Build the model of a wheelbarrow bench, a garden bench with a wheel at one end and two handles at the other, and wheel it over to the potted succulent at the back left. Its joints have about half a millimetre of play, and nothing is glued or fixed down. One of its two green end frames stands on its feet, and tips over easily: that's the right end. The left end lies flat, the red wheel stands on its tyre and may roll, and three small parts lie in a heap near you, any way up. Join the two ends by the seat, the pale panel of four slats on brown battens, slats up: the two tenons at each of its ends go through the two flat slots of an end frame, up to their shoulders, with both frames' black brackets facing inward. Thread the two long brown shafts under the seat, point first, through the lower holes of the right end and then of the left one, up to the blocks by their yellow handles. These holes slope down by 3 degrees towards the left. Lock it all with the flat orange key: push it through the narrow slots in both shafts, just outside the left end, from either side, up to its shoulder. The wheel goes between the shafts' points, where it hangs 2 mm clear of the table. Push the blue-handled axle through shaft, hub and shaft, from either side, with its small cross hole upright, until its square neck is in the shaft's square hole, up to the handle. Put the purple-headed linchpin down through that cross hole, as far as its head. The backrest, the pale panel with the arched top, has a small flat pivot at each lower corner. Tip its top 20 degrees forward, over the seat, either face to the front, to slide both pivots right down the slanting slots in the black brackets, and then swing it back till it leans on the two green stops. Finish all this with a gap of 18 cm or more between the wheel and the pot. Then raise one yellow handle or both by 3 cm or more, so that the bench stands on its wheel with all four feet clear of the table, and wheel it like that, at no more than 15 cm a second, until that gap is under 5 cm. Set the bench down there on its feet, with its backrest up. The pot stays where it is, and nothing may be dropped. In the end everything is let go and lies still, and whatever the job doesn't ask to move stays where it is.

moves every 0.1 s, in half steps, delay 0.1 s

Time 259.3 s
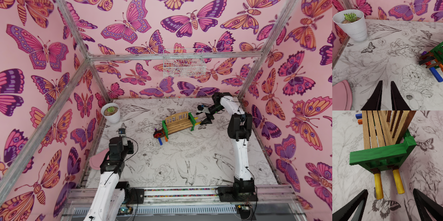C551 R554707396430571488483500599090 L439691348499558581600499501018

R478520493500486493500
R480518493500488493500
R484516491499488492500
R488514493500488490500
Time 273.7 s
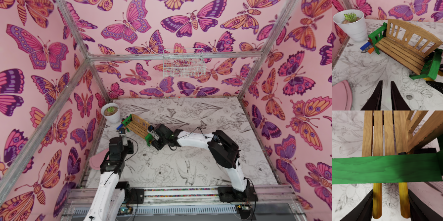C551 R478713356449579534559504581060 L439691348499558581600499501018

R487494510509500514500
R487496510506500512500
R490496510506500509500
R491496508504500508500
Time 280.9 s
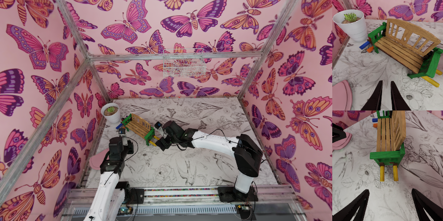C551 R487693350444574537559504581084 L439691348499558581600499501018

hold
hold
hold
hold
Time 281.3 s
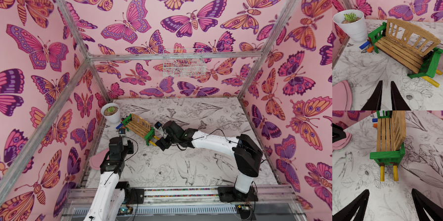C551 R487693350444574537559505581084 L439691348499558581600499501018

hold
hold
hold
hold
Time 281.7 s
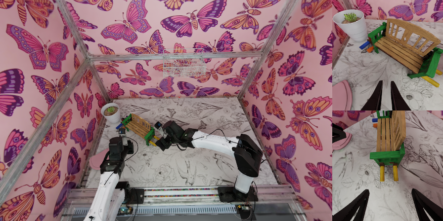C551 R487693350444574537559505581084 L439691348499558581600499501018

done
